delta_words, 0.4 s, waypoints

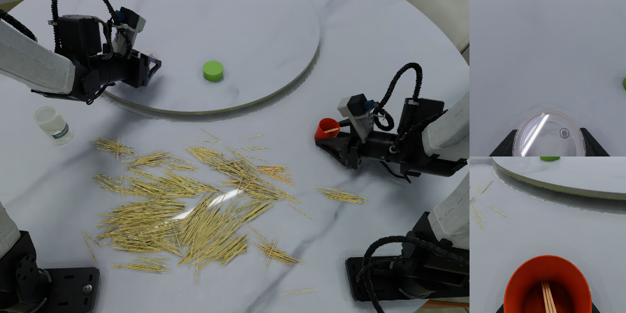R 217 549 398, -78 39 48, 53 2 84, 44. L -191 495 570, 46 46 76, 86 -2 -51, 50. Camera 561, 2 85 53, 100 -3 0

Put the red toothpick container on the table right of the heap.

R right 0 tipaway 0 close 11 L left 10 down 18 near 1 ccw 4 tipleft 1 close 12
